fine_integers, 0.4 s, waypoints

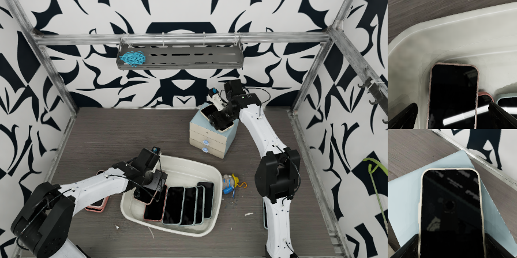R 534 -154 181, 46 26 -85, 56 -83 5, 74. L 330 120 63, 45 -9 -89, -32 -94 -7, 90. Camera -95 -42 910, 62 -1 -78, -1 -100 0
53413,-15406,18051,-27835,-8739,-8181,7445,32990,12037,6280,30006,-5244,7327,9019

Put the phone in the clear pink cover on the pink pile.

53598,-15067,18728,-27407,-8966,-8573,3405,32860,12213,4517,30329,-5374,6685,9060
